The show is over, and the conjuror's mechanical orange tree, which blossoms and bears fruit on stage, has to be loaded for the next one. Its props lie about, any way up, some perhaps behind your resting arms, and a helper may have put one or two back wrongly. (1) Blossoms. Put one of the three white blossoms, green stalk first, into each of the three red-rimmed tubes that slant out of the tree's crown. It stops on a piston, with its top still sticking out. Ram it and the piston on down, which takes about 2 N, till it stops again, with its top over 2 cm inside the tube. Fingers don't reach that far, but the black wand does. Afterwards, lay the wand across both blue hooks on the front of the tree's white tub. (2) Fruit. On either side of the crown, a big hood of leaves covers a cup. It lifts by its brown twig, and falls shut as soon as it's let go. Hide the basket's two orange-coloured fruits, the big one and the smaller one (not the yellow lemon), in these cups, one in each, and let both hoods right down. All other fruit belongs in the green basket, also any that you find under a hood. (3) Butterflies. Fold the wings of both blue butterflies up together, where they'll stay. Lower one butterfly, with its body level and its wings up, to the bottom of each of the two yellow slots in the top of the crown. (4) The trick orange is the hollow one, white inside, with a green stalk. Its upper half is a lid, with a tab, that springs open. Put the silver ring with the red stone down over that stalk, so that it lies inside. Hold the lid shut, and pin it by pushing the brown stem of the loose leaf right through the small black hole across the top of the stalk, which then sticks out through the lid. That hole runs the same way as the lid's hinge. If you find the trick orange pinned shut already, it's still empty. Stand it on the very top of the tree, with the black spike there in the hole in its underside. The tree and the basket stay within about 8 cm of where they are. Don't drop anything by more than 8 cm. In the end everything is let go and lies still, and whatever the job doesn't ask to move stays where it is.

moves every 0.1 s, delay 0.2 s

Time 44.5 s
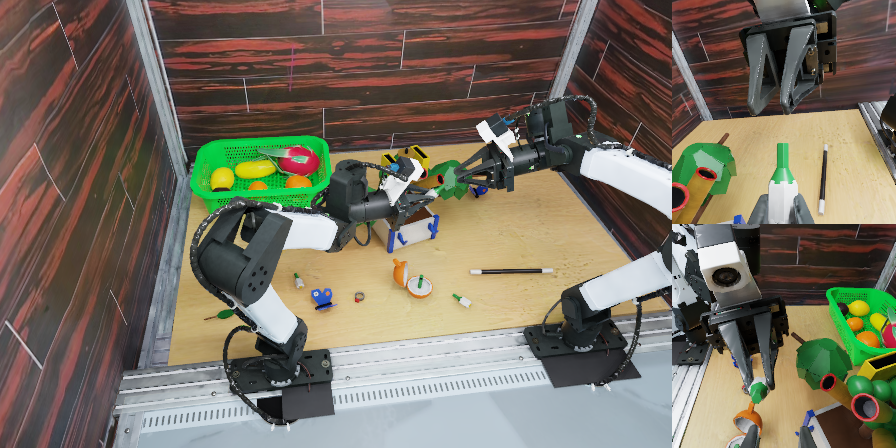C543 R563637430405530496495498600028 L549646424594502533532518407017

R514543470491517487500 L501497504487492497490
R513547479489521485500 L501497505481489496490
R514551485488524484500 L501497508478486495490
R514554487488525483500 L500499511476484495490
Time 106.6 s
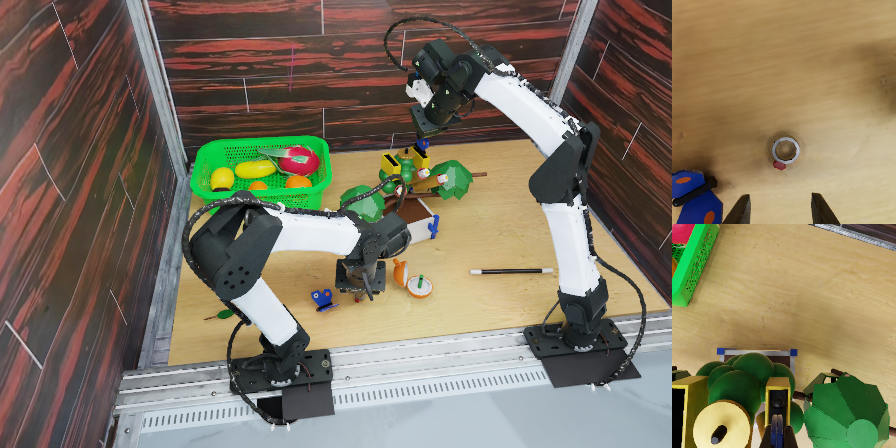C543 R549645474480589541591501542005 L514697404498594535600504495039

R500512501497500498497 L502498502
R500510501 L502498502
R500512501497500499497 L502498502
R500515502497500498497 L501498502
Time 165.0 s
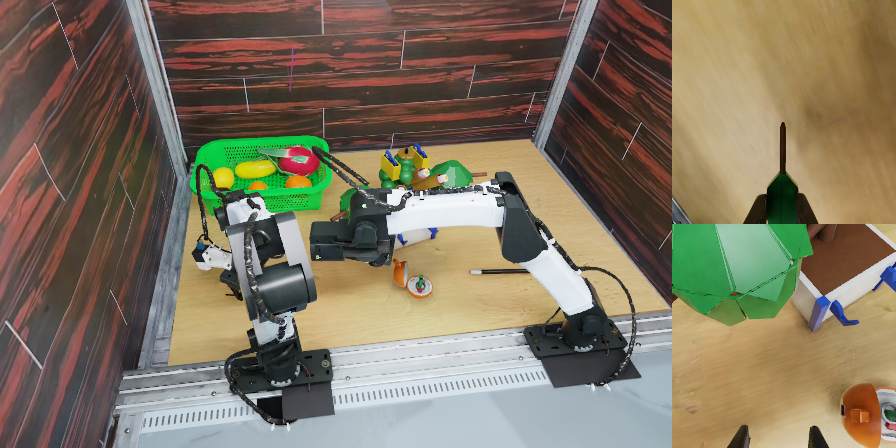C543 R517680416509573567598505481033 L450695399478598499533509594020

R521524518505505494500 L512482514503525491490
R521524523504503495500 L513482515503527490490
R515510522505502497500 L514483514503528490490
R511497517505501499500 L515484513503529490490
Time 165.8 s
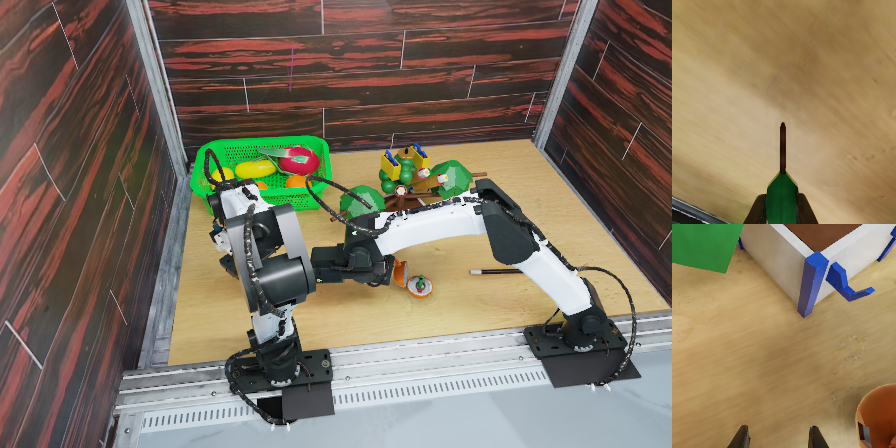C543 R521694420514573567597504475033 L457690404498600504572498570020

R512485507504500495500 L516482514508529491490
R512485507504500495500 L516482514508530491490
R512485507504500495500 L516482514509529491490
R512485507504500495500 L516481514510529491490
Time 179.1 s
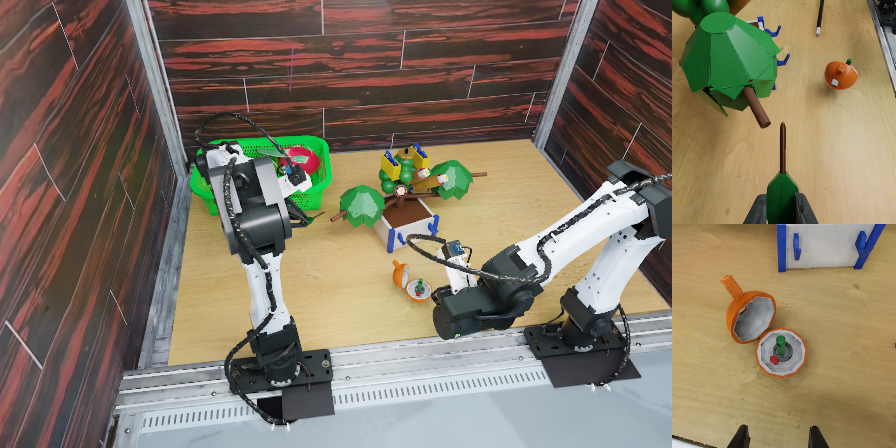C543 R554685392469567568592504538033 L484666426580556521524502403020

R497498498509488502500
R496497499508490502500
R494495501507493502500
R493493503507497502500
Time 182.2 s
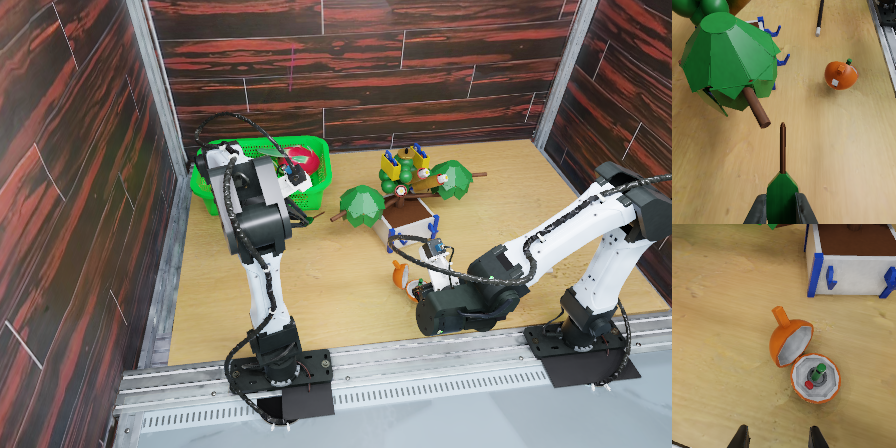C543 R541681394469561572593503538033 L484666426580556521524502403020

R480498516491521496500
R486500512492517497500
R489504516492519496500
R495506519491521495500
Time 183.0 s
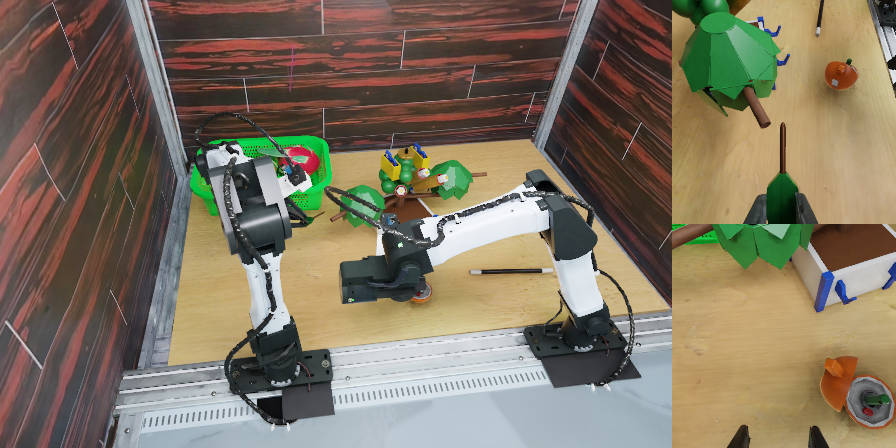C543 R521678405495568573600507500033 L484666426580556521524502403020

R507510518493520494500
R516513514494515494500
R521515510494511493500
R519517510495510495500
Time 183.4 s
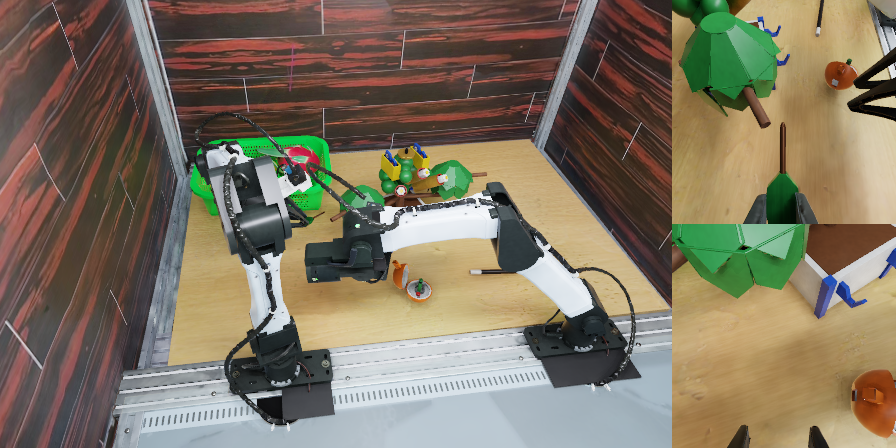C543 R517681414509571570598507480033 L484666426580556521524502403020

R515517507495508495500
R515519507496506495500
R514520506496505495500
R513519505496504496500
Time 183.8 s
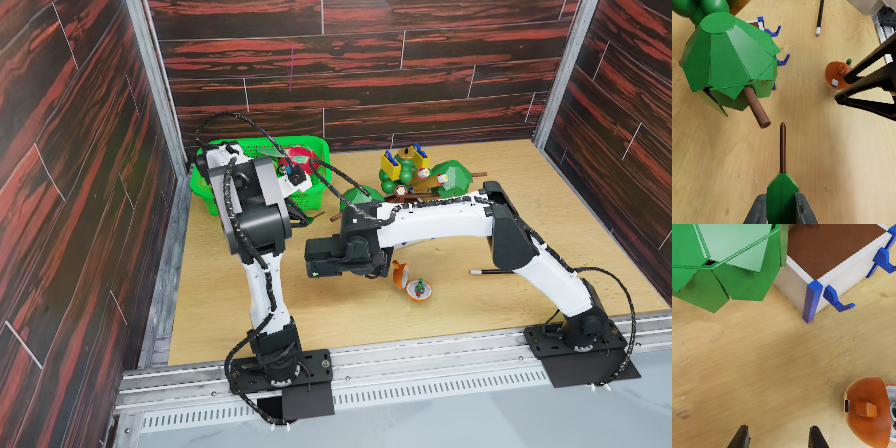C543 R519682417513571569597506475033 L484666426580556521524502403020

R510515505496504498500
R509512506496503499500
R508510506496503499500
R507507505496503500500
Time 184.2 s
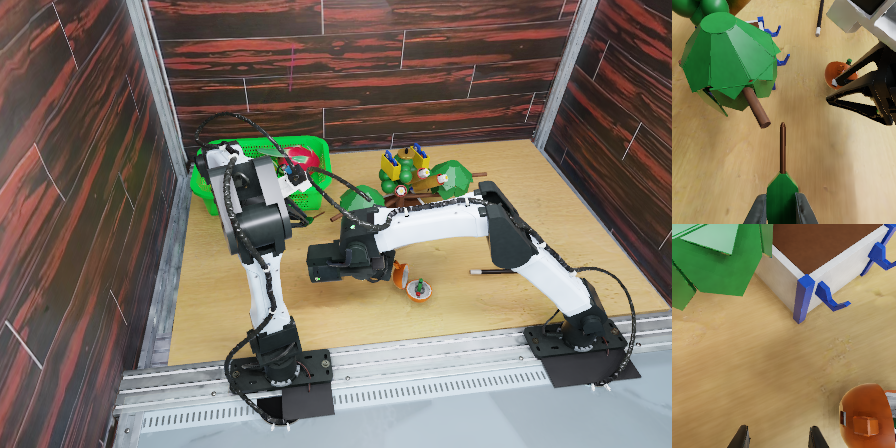C543 R521687418516571568597503474033 L484666426580556521524502403020

R506502503496502500500
R506500501496502500500
R506498501496502500500
R506497501496502500500
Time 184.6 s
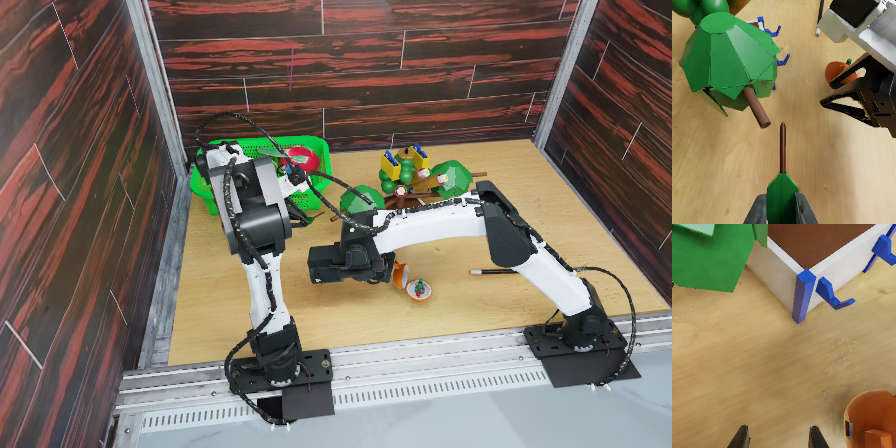C543 R521690419517571568596503474033 L484666426580556521524502403020

R507497501496502500500
R507497500496502499500
R507497501496502499500
R507496501496502500500
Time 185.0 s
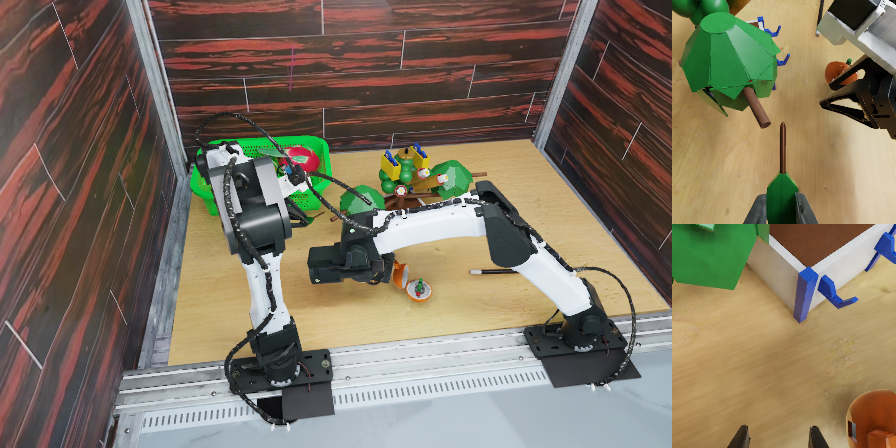C543 R521690419517571568596503474033 L484666426580556521524502403020

R507496501496502500500
R507496500496502500500
R507495501496502500500
R507494501496502500500
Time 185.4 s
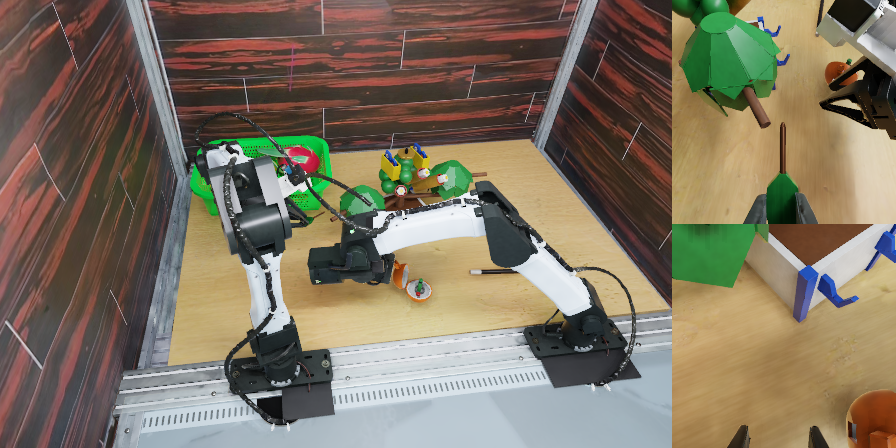C543 R521690419517571568596503474033 L484666426580556521524502403020

R507494501496502500500
R507494500496502500500
R507494500496503500500
R507494501496503500500
R507494501496503500500
R507494501496503500500
R507494500496503500500
R507494501496503500500
R506494500497502500500
R505493500
R505493500
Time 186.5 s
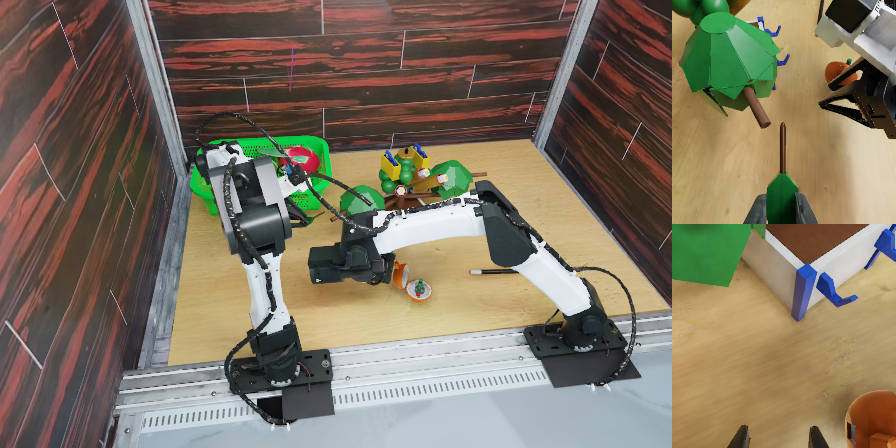C543 R522691419517572567596502473033 L484666426580556521524502403020

R505493500
R507490499497502500500
R510488499496503500500
R510488499496503500500
R508488499497503500500
R505493500498502500500
R502496500499501500500
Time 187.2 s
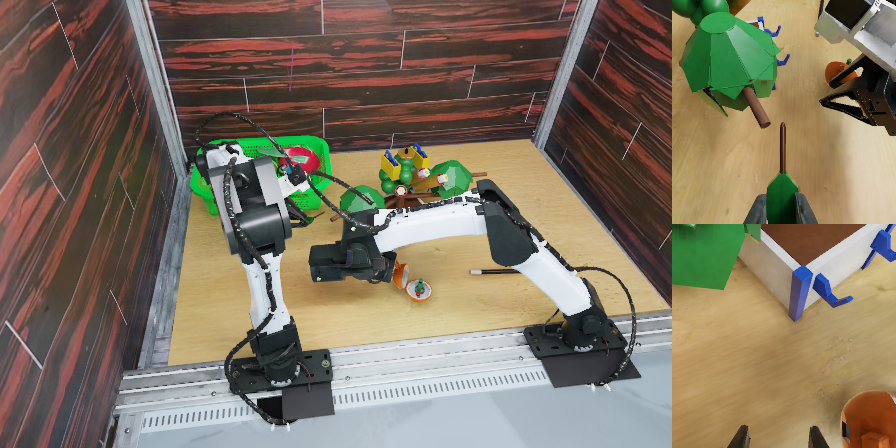C543 R522690419518573566596501473033 L484666426580556521524502403020

R501497500
R501497500
R501497500
R501497501
R501497501
R502498500
R502498500
R502498500
R502498500
R502498500
R502498500
R502498500
R502498500
R502498500
R501498500
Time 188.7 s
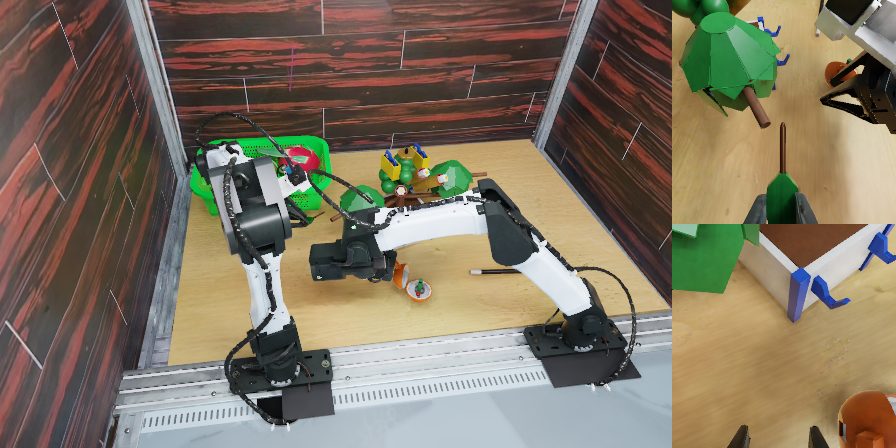C543 R522689419518573566596501473033 L484666426580556521524502403020

hold
hold
hold
hold
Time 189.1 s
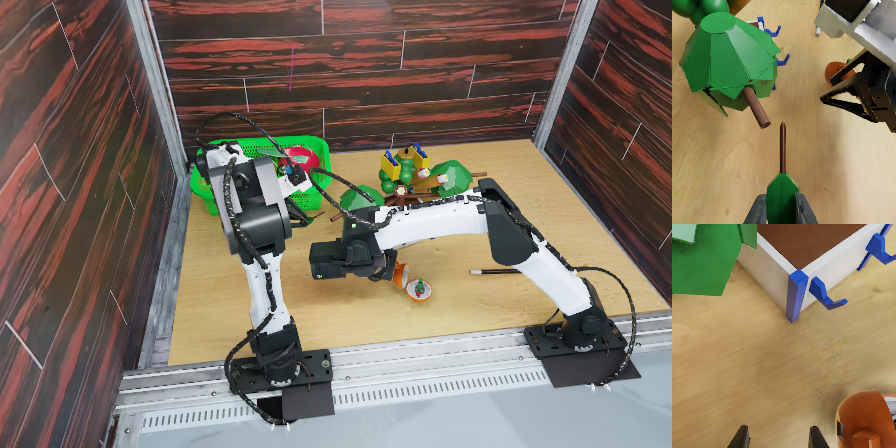C543 R523689419518573566596501472033 L484666426580556521524502403020

hold
R506501499
R513502497
R519502495
R518499493
R514497492500500503500
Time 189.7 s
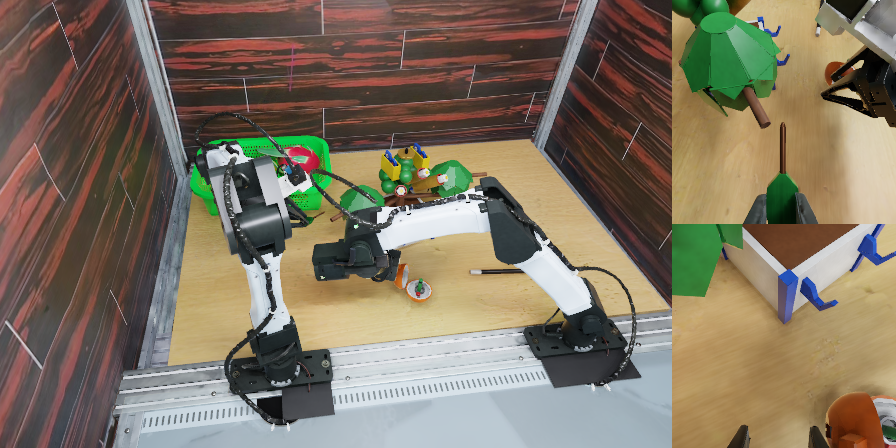C543 R527689419521573565596498472033 L484666426580556521524502403020

R514497492
R515499491
R516500489
R516502488
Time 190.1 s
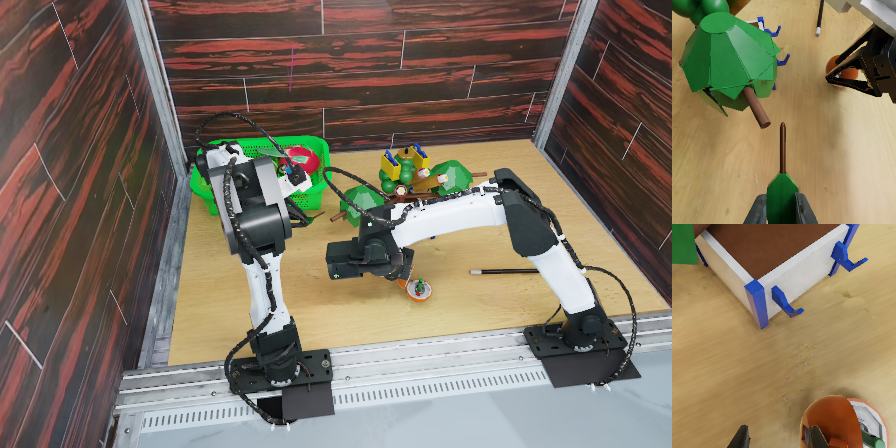C543 R533687418520573565595500470033 L484666426580556521524502403020

R515503488
R515506488
R516508488
R516511488
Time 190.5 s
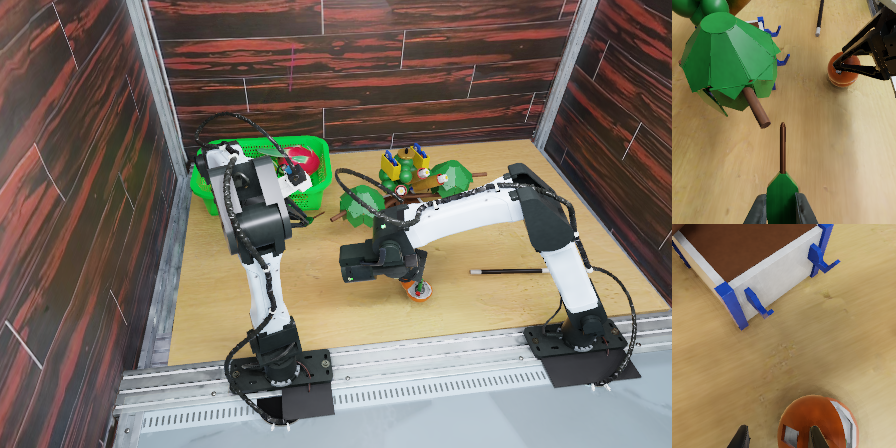C543 R539686416520573565595500470033 L484666426580556521524502403020

R515512489
R512514490
R510515491
R505512492
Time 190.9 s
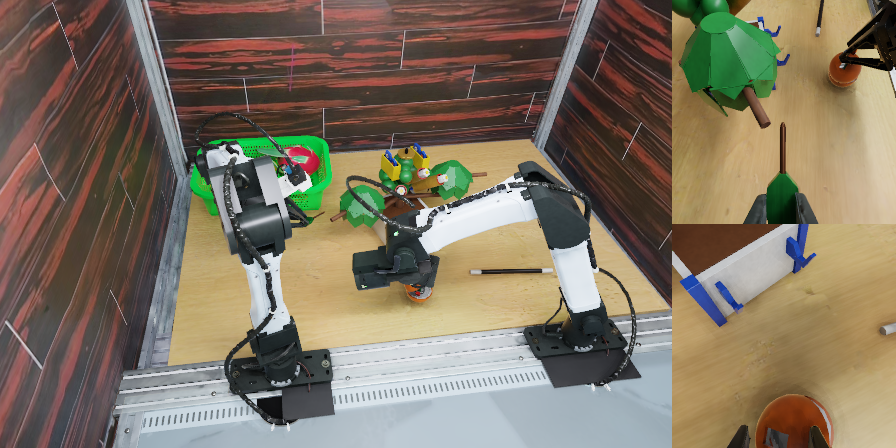C543 R545689413520573565595500470033 L484666426580556521524502403020

R504512493
R502512493
R504513493
R504513493
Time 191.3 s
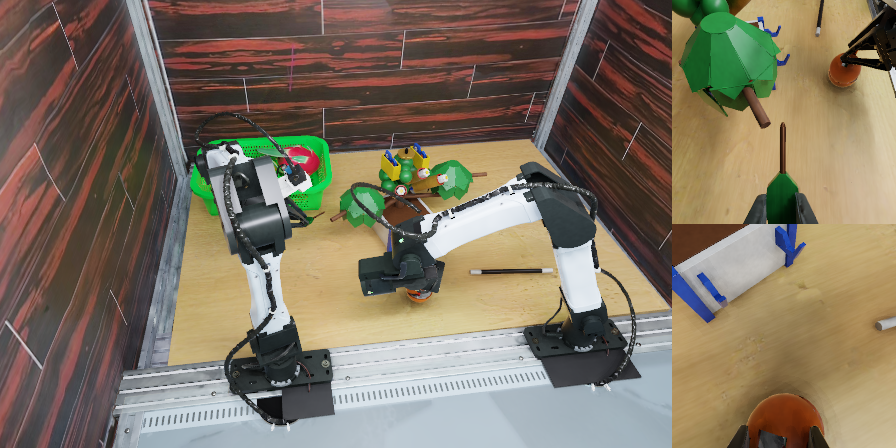C543 R547691413520573565595501470033 L484666426580556521524502403020

R504513494
R503513494
R502510494
R501508495
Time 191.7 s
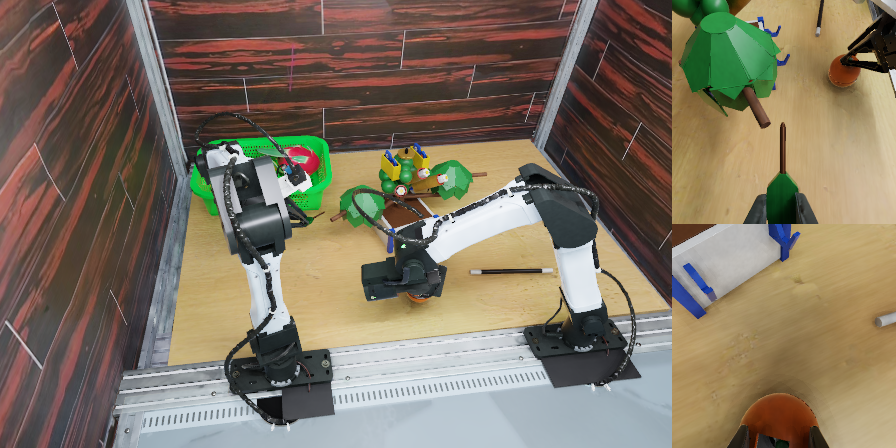C543 R548694412520573565595501470033 L484666426580556521524502403020

R500507495
R500506495
R500506495
R500506495
R500506495
R500506495
R499505496
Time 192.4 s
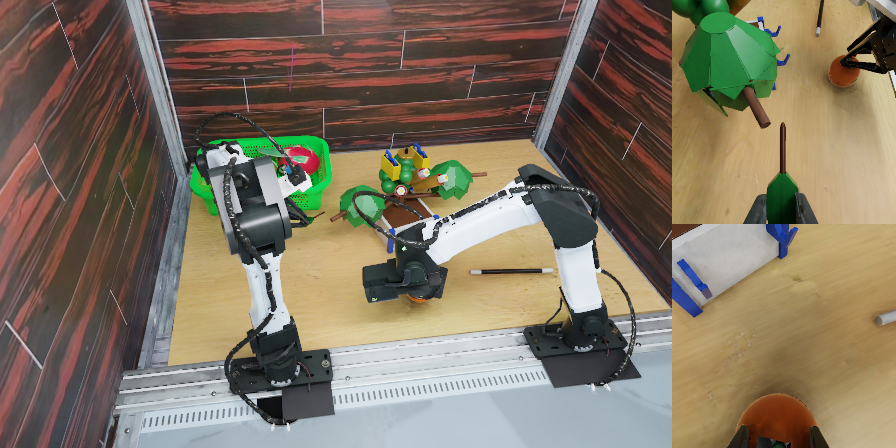C543 R548694412520573565595501470033 L484666426580556521524502403020

R499504497
R500503499
R500503499
R500503499
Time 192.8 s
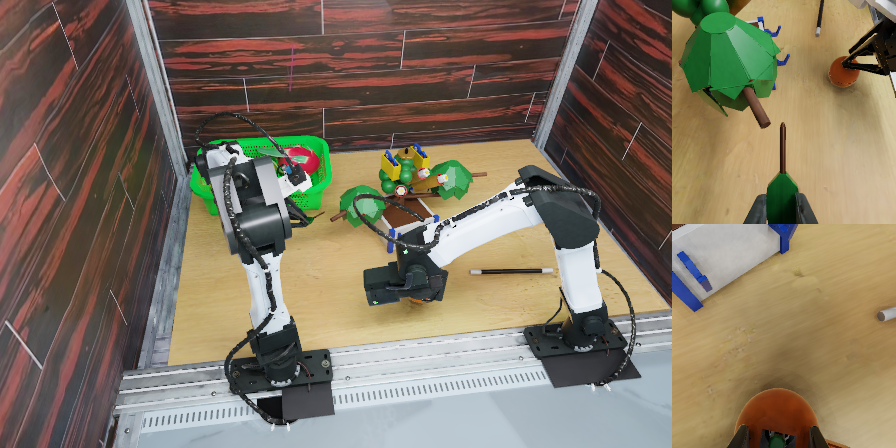C543 R548695411519573565596502471033 L484666426580556521524502403020

R500503499
R500503499
R500503499
R500503499
R500502499
R500502499
R500502500
R500502500
R500503500
R500504500
R500503500
R500502501
R500502501
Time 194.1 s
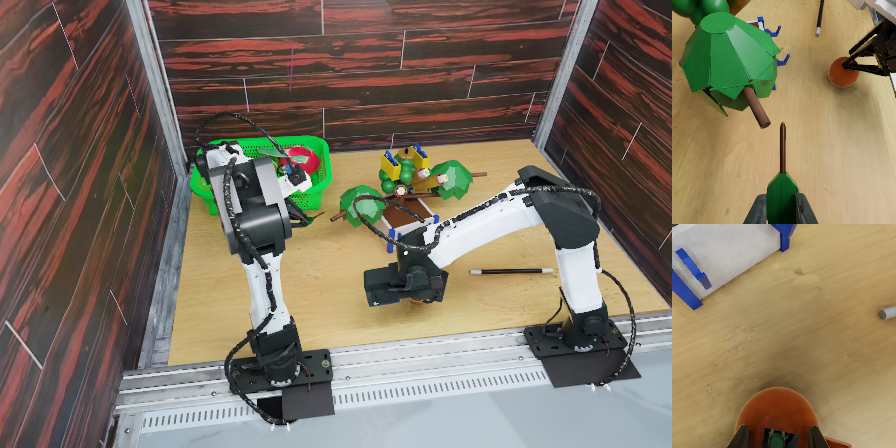C543 R548695411518573565596502471033 L484666426580556521524502403020

R500502501
R500502501
R500502501
R500502501500500499467
R500502501500500499467
R502502500500500499487
R502503500499500499492
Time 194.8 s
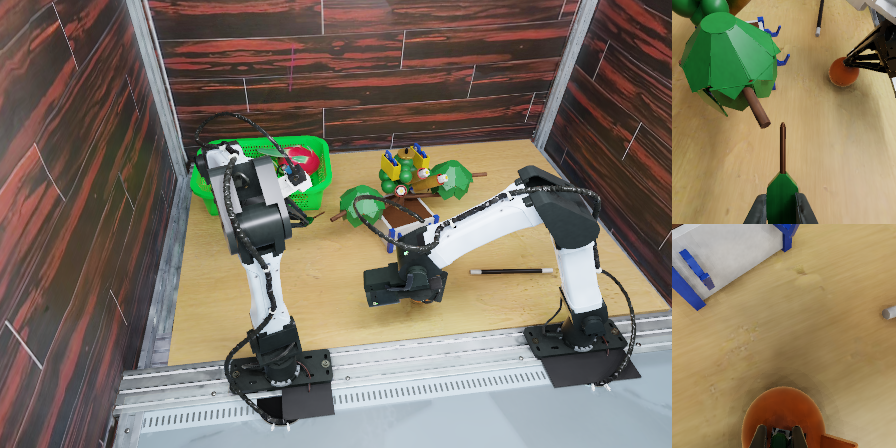C543 R547695411517573566596503471010 L484666426580556521524502403020

R502503500499500499492
R502503500499500498492
R502503500
R502503500
R502503500
R502503500
R502503500
R502503500
R502503499
R502503499
R502503500
R502503500
R502503499
R502503499
R502503500
R501488500500500499492
R500473500
R500472500
R501466502501493500492
R504462504503486500492
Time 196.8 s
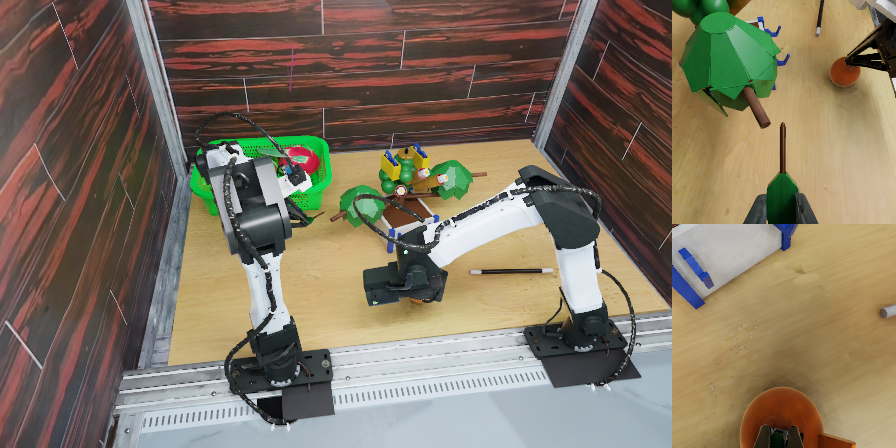C543 R547694410518575564596502471010 L484666426580556521524502403020

R505462504504480501492
R502465504505475503492
R498471504506472503492
R494475506506471504492
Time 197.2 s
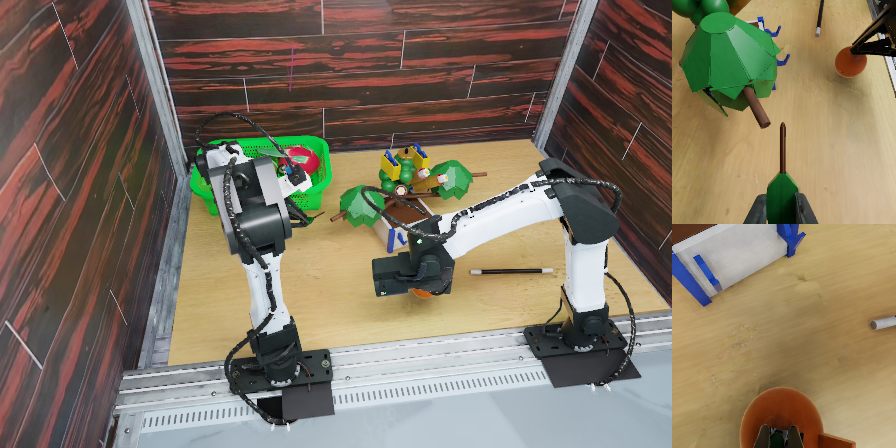C543 R550689409510577563599500484010 L484666426580556521524502403020

R491476506507471505492 L508504495507504502490
R488475506507471506492 L517508490514508503490
R487476506507471507492 L523511486521511504490
R486476506506472507492 L524510488526512505490
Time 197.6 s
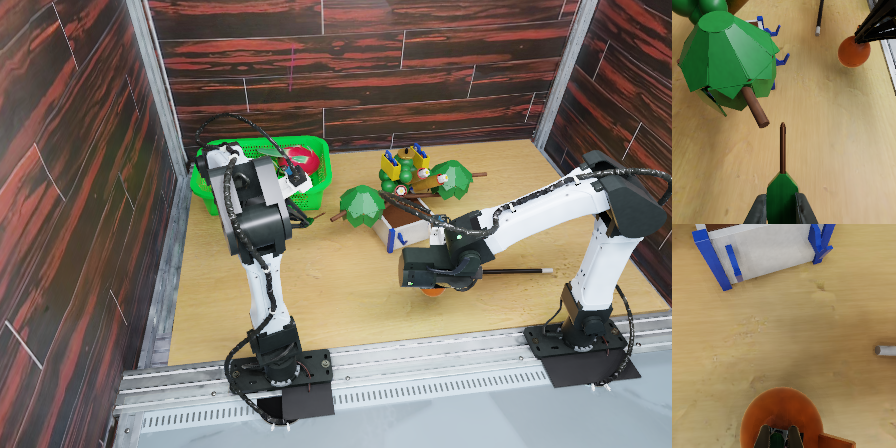C543 R553687409493577563599499513010 L486668424580556521522504403020

R486477505505472508492 L523509493529512505490
R486476506505473508492 L523509495530512504490
R485476505505472509492 L524509499530512504490
R484475503504472510492 L525509502530512503490
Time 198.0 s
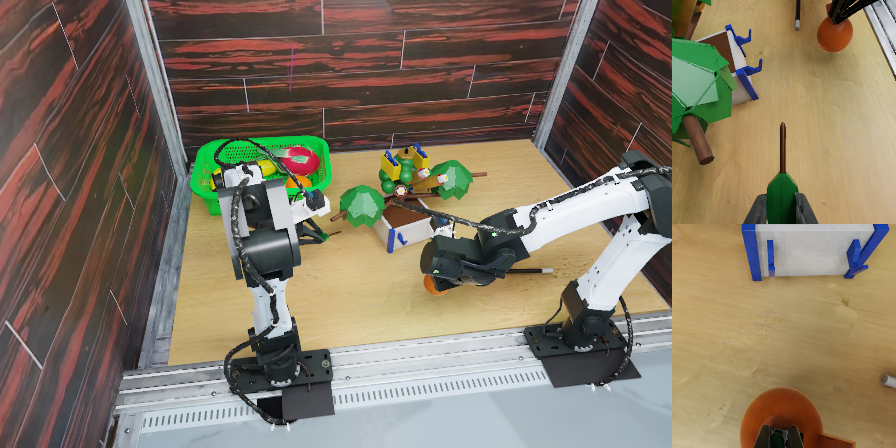C543 R555687409476578558591498541010 L495672417580556522508526404020

R483475503504472510492 L528508508531512503490
R482474502504472511492 L530507512530511503490
R482474502504471511492 L532505519530510503490
R482474501504471512492 L533504525530509503490
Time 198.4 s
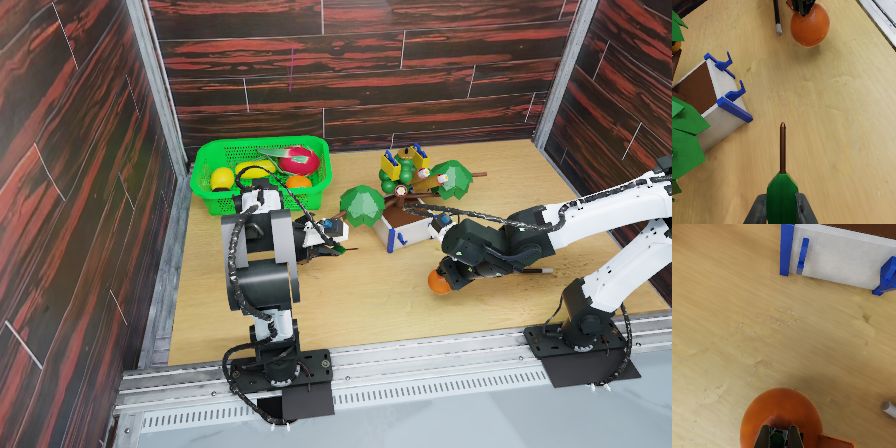C543 R557687409462579548577499563010 L504677414581554523492549413020

R482476500504470513492 L534505531531508503490
R481478499504470513492 L535506535532507504490
R479487500505477513492 L536505538532506504490
R477493500505483514492 L534503539531504504490
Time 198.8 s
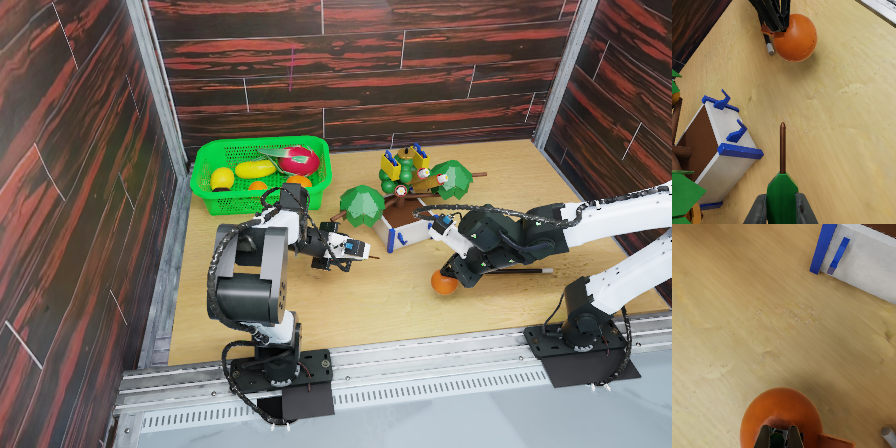C543 R560688409452581533559502581010 L517681415584550522478567429020

R476489502506490514492 L523498536526501502490
R475480505506494515492 L521495530524499501490
R474471509506498516492 L520494524521499500490
R475469510506500516492 L521496519518499500490
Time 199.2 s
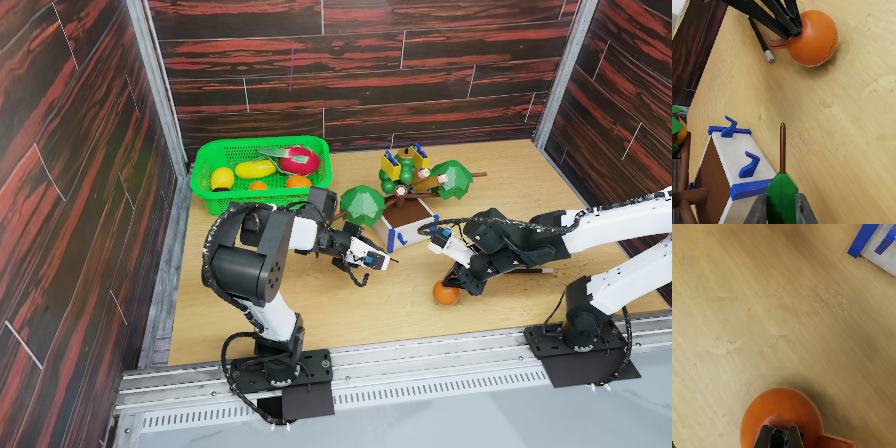C543 R560695407449582525547503588010 L526685421584548524470578445020

R478471510506501514492 L517496518515498500490
R480472510505501513492 L513494515513496499490
R481473510505501513492 L510493512510496499490
R481473510505501513492 L509493510508496499490
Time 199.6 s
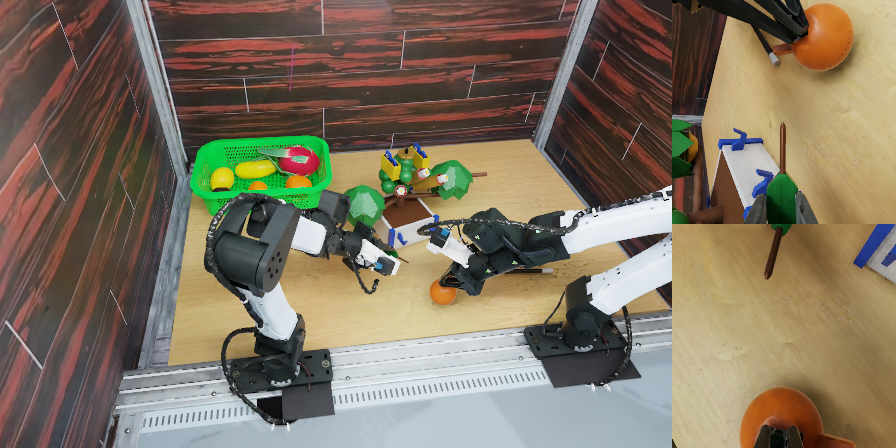C543 R559694407446581525546503589009 L532686421584547525467583454020

R481473510505501513492 L508492510507495498490
R481472510505501513492 L508492509507495498490
R481472510505501513492 L508493508507495498490
R482474509505501512492 L507492509507495498490
